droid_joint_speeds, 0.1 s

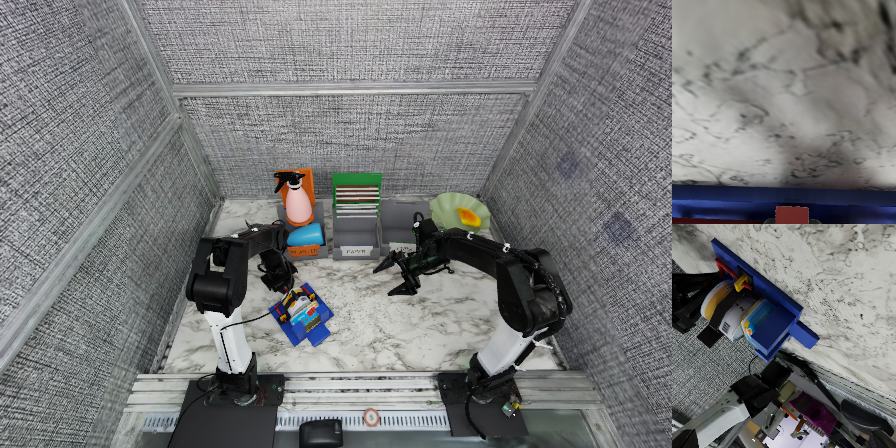R joints 17 98 62 -47 -58 50, 257 -78 124, -18 82 -54, -56 -54 -63, 78. L joints -9 109 69 -61 14 -47, 276 225 30, -23 -19 -95, 63 -78 0, 14. Camera -156 56 856, 66 1 -75, -1 -100 -2

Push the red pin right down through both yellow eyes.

[0.00, 0.00, 0.00, 0.00, 0.00, 0.00, 0.16, 0.00, 0.04, 0.01, 0.03, 0.02, 0.02, 1.00]
